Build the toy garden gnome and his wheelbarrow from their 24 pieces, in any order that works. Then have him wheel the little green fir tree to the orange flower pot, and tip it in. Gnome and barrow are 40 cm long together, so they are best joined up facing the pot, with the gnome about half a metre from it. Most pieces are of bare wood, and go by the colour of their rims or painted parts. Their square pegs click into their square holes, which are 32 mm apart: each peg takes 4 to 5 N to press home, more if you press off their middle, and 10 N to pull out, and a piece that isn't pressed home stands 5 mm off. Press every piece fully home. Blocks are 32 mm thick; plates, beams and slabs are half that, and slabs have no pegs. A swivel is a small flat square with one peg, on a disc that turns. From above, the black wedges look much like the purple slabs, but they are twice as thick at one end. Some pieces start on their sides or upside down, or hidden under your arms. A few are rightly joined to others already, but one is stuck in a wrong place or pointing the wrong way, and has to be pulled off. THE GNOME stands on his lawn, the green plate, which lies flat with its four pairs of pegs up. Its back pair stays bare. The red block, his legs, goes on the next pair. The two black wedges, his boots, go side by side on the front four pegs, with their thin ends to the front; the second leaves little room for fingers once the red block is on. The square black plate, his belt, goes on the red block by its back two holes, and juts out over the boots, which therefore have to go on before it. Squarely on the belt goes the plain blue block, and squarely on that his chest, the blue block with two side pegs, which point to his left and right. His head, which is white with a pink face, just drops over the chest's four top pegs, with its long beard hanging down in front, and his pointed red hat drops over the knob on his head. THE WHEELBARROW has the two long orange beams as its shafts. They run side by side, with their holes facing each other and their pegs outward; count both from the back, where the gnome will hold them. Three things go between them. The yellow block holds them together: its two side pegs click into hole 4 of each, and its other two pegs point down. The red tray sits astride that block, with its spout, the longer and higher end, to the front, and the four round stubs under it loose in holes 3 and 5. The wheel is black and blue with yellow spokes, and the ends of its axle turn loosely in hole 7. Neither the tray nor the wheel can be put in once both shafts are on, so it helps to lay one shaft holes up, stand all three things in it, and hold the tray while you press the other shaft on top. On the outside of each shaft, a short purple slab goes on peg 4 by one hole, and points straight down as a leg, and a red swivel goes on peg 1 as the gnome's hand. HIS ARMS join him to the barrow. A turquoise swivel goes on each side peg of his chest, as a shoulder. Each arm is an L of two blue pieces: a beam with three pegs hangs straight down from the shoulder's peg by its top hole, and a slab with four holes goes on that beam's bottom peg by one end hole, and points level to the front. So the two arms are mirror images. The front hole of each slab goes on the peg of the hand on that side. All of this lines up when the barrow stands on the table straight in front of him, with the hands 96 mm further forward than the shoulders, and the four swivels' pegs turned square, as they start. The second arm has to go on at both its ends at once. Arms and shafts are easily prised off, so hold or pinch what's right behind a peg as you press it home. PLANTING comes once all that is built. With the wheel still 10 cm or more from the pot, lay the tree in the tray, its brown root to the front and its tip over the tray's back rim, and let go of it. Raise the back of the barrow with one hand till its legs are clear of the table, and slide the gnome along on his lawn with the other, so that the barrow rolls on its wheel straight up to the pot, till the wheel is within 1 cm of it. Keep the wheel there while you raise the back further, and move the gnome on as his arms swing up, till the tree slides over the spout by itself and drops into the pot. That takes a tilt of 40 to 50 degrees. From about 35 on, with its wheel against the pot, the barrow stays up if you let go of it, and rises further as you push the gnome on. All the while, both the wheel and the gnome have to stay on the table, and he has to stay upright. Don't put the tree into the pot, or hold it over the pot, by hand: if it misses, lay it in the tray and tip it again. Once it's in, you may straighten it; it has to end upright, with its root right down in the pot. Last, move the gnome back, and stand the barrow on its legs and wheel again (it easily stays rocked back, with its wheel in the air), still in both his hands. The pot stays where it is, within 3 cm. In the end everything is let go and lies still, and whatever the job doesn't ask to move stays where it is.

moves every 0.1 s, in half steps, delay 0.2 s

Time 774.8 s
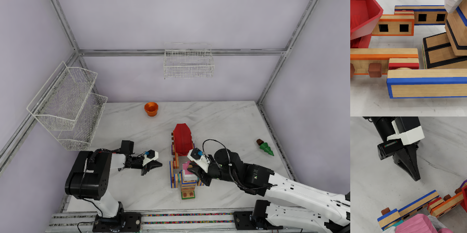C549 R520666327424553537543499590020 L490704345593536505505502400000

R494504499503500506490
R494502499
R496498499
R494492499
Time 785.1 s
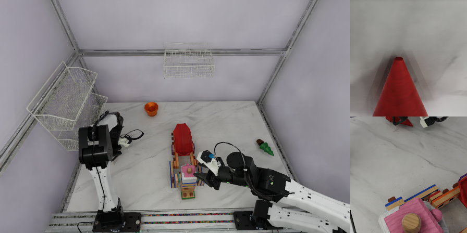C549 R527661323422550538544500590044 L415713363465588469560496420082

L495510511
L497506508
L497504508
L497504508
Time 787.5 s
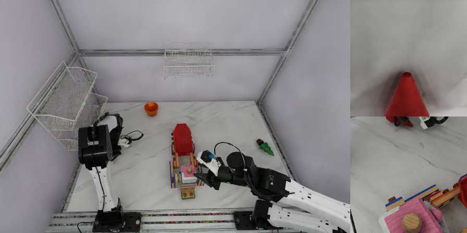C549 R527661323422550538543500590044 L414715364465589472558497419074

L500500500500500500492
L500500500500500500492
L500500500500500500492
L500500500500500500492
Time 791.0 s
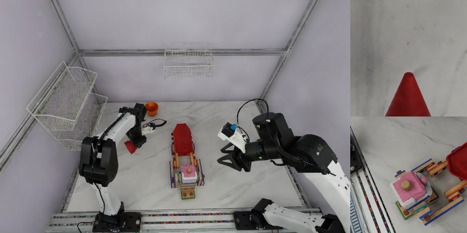C549 R545634323430568523543514589044 L457695371490599506560511421051

R504516483491496495500 L591432517533502459500
R504516483491496495500 L584436513531502462500
R504516483491496495500 L590430513533504459500
R504516485493496495500 L594424510533504457500
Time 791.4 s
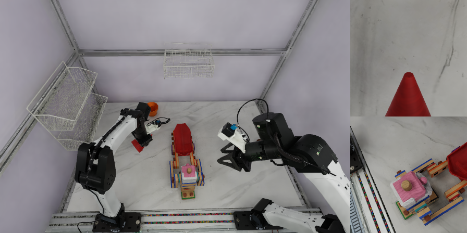C549 R545634322430568523543515589044 L467689371503599516561511421051

R503512490494498497500 L588428509531506460500
R501510494 L591422504531508456500
R501508496 L593418500530508454500
R499508496 L587422501529508456500
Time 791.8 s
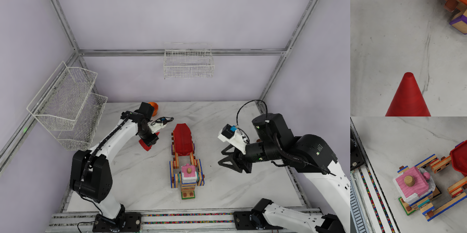C549 R545635321431569521543516589044 L478684370517595525560510421051

R499508496 L590414496530512454500
R500508498 L592410492530514452500
R502508498 L586414491526512454500
R502508498 L589408485528516452500
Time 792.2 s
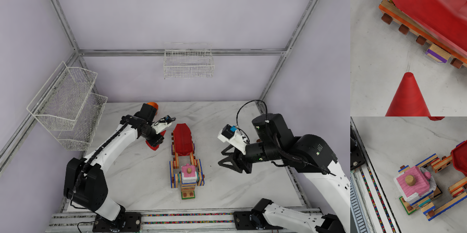C549 R545635321431570520542516589044 L487678368532589532559508419051

R500508498 L590404478528518450500
R500508498 L580410480526516452500
R502508498 L581402473526518450500
R502508498 L582398467526520448500
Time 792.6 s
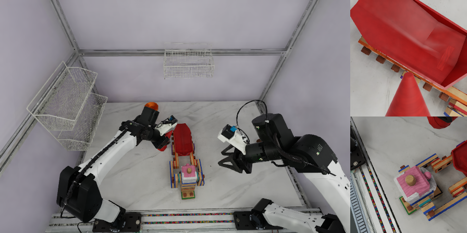C549 R545635321431570520542516589044 L497673364547581535555504416051

R500508498 L575404468524520453500
R502508498 L576400460526524450500
R502508498 L573398454526526448500
R502508498 L565404457524524453500
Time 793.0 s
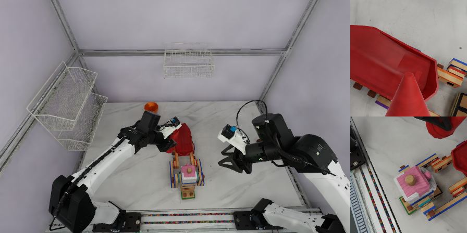C549 R545635321431570520542516589044 L505667359562570535549501413051

R502508498 L564398447524526451500
R500508498 L563394441524528449500
R500508498 L555402444522526453500
R500506498 L552400437524530453500
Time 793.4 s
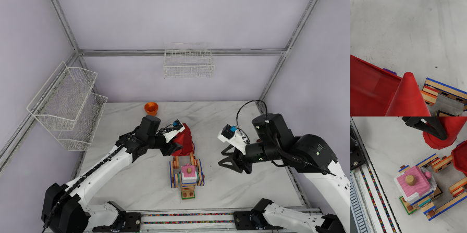C549 R545635321431570520542517589044 L512662352575558532541498409051

R500506498 L549398429524532451500
R500506498 L544406434522530455500
R500506498 L539408424522532453500
R500504498 L533410425522532453500
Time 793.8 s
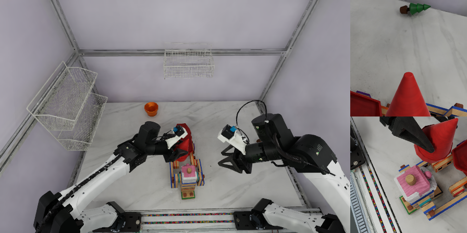C549 R545635321431570520542517589044 L518658343585546525531495405051

R500506498 L529416426520532455500
L524422432521530459500
L521430441521526461500
L515438448520524465500
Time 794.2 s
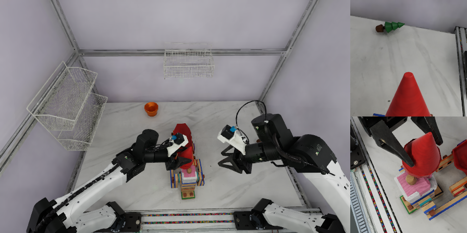C549 R545635321431570519542517589044 L521655333593534516519494402051

L513444458518520469500
L510448466517516474500
L508454471517514476500
L506460471515512478500
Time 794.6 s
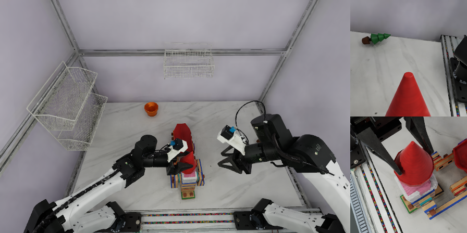C549 R545636320431570519542517589044 L523655328596526510512495401051

L505464473514512480500
L504470471512512482500
L505474473510512485500
L505474473508512487500
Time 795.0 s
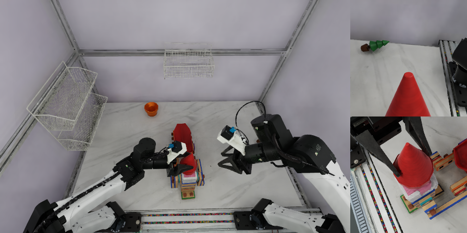C549 R545636320431570519542517589044 L523655327597521510510498401051

L505474475507512489500
L505474475505512489500
L505474475505512489500
L505474475505512489500
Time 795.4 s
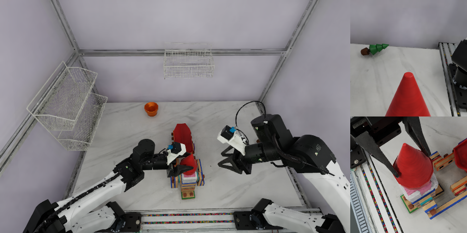C549 R545636320431570519542517589044 L523655327598519510510500400051

L505474477505512489500
L505474477505510491500
L503474477505510491500
L503474477505510491500
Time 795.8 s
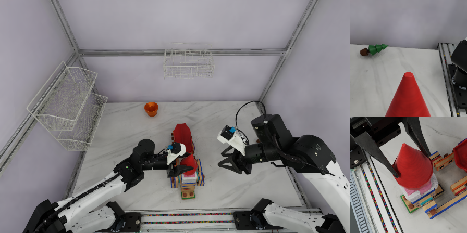C549 R545636320431570519542517589044 L523655327598519509509500400051

L503474477505510491500
L503474477505510491500
L503474477505510491500
L504476481505508491500
L501476490507506491500
L501478496507502493500
L500478500507500493500
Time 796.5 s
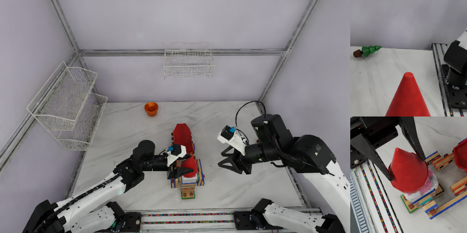C549 R545636320431570519542517589044 L524655324598518505506499400051

L500478502507500493500
L500478502507500493500
L501478504507500493500
L501478504507498493500
L501478504507498493500
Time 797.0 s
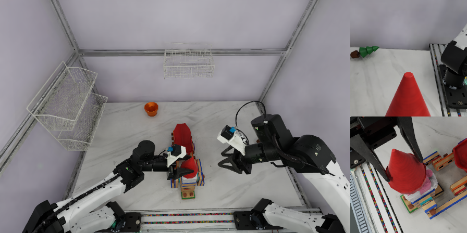C549 R545636320431570519542517589044 L524655323598518504504499400051

L501480504507498493500
L501478504507498493500
L501478504507498493500
L501478504507498493500
L501478504507498493500
L501478504507498493500
L501480504507498493500
L501484504505498495500
L501490504
L501494504
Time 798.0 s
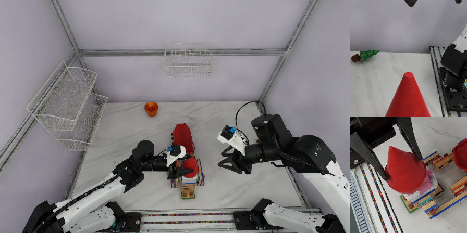C549 R545636320431570519542517589044 L524653323599516504504501400051

L501494504
L501494504
L501494504
L501494504
L501496504
L501494504
L500496502
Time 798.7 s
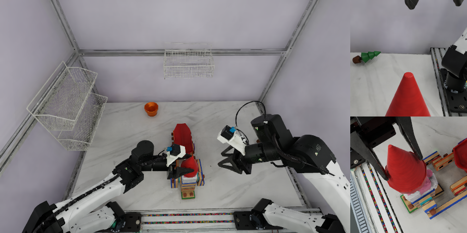C549 R545636320431570519542517589044 L524653323599515505505501400051

L500496502
L500496502
L500496502
L500496502
L500496502
L500496502
L500496502
hold
L500496502
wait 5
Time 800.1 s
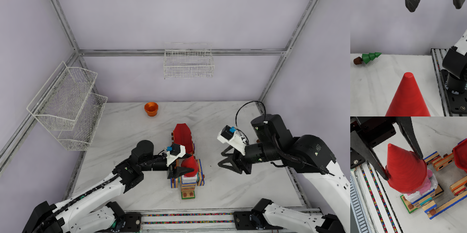C549 R545636320431570519542517589044 L524652324599515505505502400051

hold
L500506502499500496500
L501512504499500494500
L499520504499502492500
L498534502495502495500
L498534500494502497500
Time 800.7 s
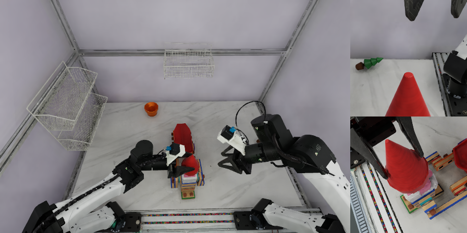C549 R545636320431570519542517589044 L524650324599511505505504400051

L498524496
L498516496
L498520496
L496524497494502503500
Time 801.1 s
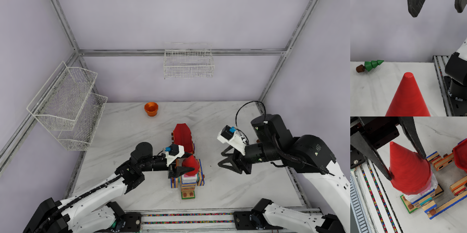C549 R545636320431570519542517589044 L524652325599508506505504400051

L496526497495502505500
L496528497493502505500
L496528497493502505500
L497528494493502505500
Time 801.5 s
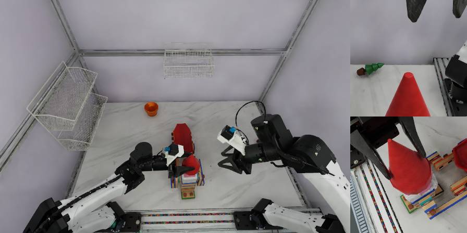C549 R545636320431570519542517589044 L524651325600507506505504400051

L497528494493502505500
L497528494493502505500
L496528497493502505500
L497528494493502505500
L498524496495502505500
L498522496494502503500
L498522496494502503500
L498520498494502503500
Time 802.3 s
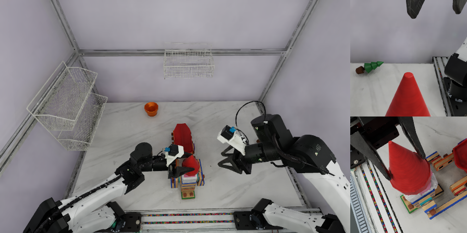C549 R545636320431570519542517589044 L524652324600508505505504400051

L498518498495502505500
L498518498495502505500
L498518498495502505500
L498518498495500505500
L498518500495500505500
L498518500
L498518500495500505500
L498518500495500505500
L498518500
L498518500
L498516500
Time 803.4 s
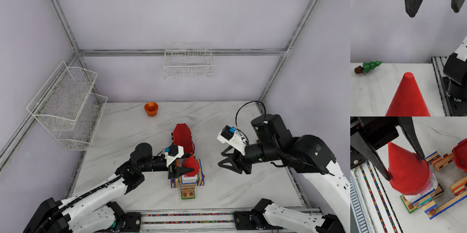C549 R545636320431570519542517589044 L524652324600508505505503400051

L498514498
L498512498
L500512498
L500510498
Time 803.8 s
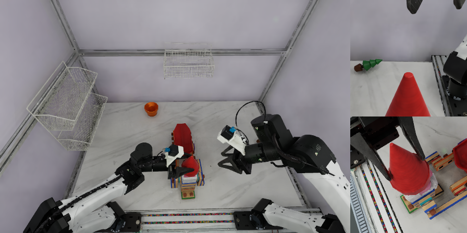C549 R545636320431570519542517589044 L524653324599509505505502400051

L500510498
L500510498
L500510498
L500510498
L500508498
L500504500
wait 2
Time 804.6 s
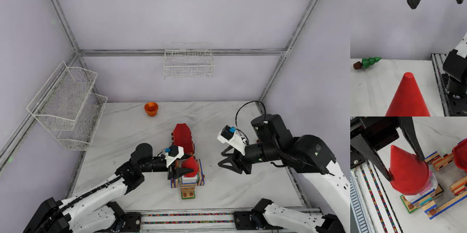C549 R545636320431570519542517589044 L524654324599510505505501400051

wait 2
L500508500
L500516500
L500520500
L500514500
L500508500505502493500
L500506500505502493500
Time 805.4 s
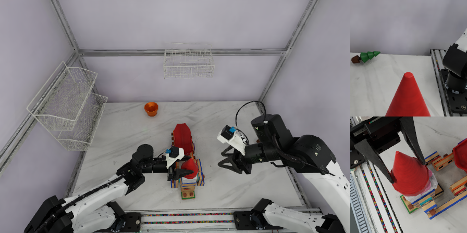C549 R545636320431570519542517589044 L524658324599512505505499400051

L500504500505502493500
hold
hold
hold
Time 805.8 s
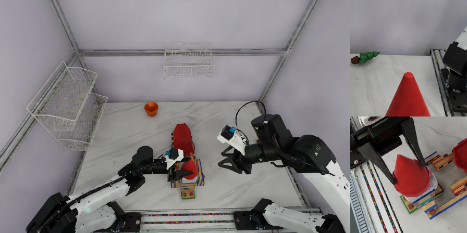C549 R545636320431570519542517589044 L524660324599510504504501400051

hold
hold
hold
hold
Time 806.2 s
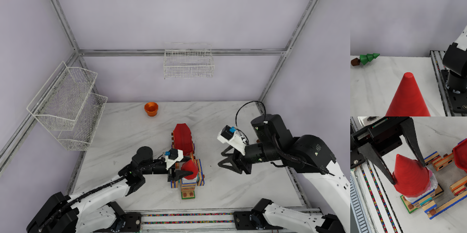C549 R545636320431570519542517589044 L524660324600509504504501400051

L500498500500498500532
L500498500500498500532
L500500500500498500518
hold
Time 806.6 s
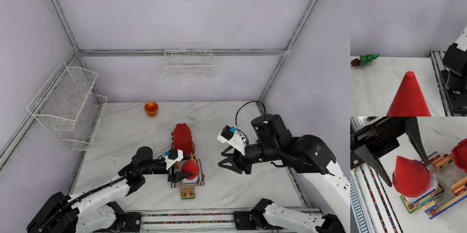C549 R545636320431570519542517589044 L524660324600508504504501400073

hold
hold
hold
hold
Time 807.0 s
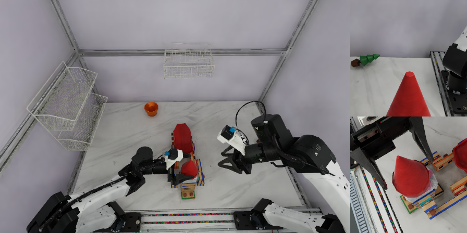C549 R545636320431570519542517589044 L524660324600508504504501400082

hold
hold
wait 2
L488492500
L476486499500502502500
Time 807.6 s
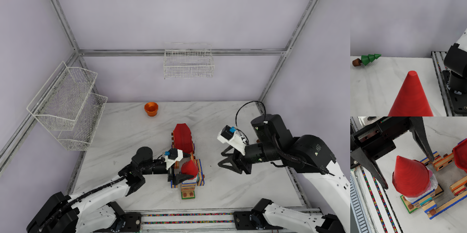C549 R545636320431570519542517589044 L524660324600508505505502400082

L455472498
L443460497496504502500
L456442500491504505500
L474426503487504508500
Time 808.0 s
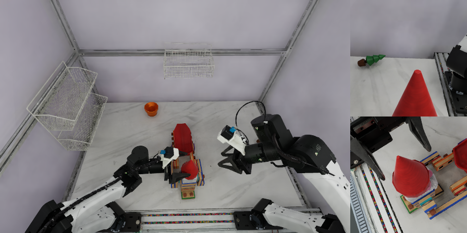C549 R545636320431570519542517589044 L519657325599508508508502400082

L498422518473498512500
L510432531462492517500
L516454544452484522495
L517474554449478525495
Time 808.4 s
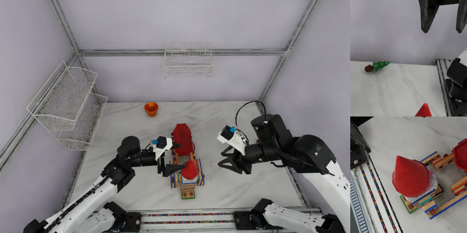C549 R545636320431570519542517589044 L515640328599509509509497400082

L514496559445474527492
L513500555447472525492
L511504553449472525492
L509506551453472524492
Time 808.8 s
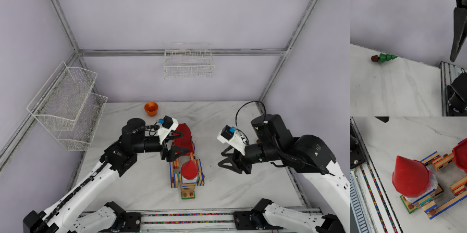C549 R545636320431570519542517589044 L517634337596520517521480404074

L506512550453470526492
L504516548455470528492
L502522544457470528492
L497528543457468528492
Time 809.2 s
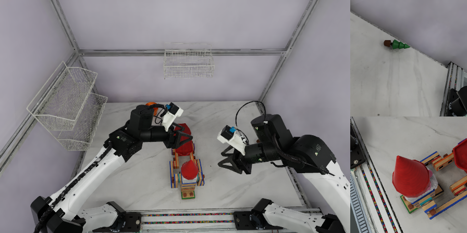C549 R545636320431570519542517589044 L520632346591535524537463415062

L495534541459468529492
L495536539459468529492
L492542535462466531492
L488546534462466531492
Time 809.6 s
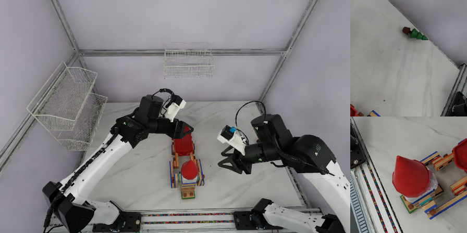C549 R545636320431570519542517589044 L520634354580552530556454432048

L483550528464466533492
L481552529466466535492
L479558525468466536492
L477560521468466536493
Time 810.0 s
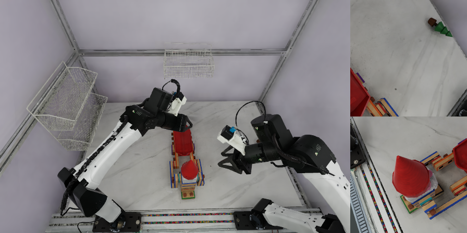C549 R545636320431570519542517589044 L520638359568566533571453447037

L470566520471464538500
L468568518471464540500
L466572515475464542500
L463574513475464542500
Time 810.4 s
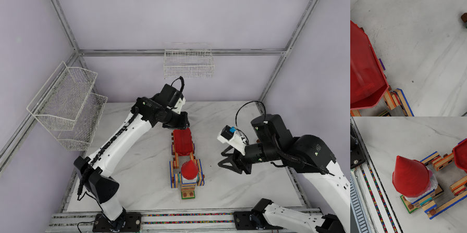C549 R545636320431570519542517589044 L518646364551580532585459466029

L459580509477464543500
L457582512480464545500
L457590510483468542500
L461592507487472540500
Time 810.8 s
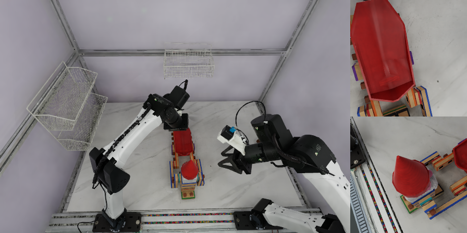C549 R545636320431570519542517589044 L514656367530590530595473485029

L462586505490476536500
L470580504494484529500
L479572507495488521500
L485560508496492515500
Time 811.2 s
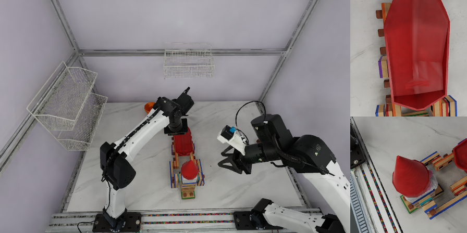C549 R545636320431570519542517589044 L510667368511595528599489498029

L491548511499494510500
L493544509499496510500
L493540507497496510500
L493534507497496508500
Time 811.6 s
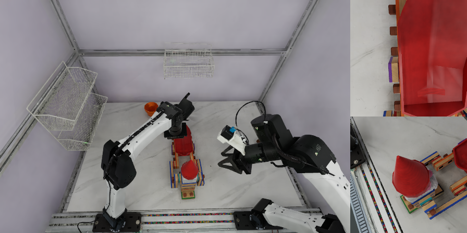C549 R545636320431570519542517589044 L508675369505596527600494502029

L491534505497496508500
L488540504495496511500
L490538501495496511500
L490530503497498508500
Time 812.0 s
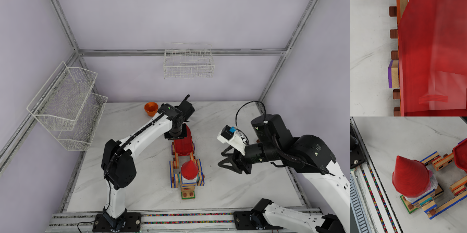C549 R545636320431570519542517589044 L508678369504596528600495503029

L492526501495498509500
L490522501495498509500
L492520499495498509500
L492520499495498509500
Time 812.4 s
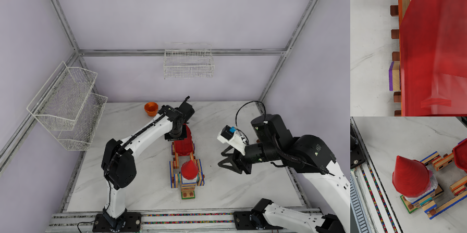C549 R545636320431570519542517589044 L508680370504596528600495503029

L492520499495500509500
L492520501495500509500
L492520499495500509500
L492520499495500509500
L492520499495500509500
L492520499495500509500
L492520499495500509500
L492518497495500509500
L494510497497500506500
L494502497
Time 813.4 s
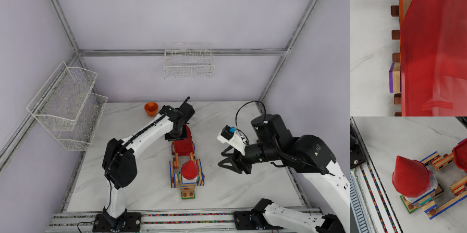C549 R545636320431570519542517589044 L508681370502596527600497504029

L494500497
L496500497
L496500497
L495500495
L495500495
L495500495
L493500495
L493500495
L496500497
L496500497
L496522501
L497538504
L497546504
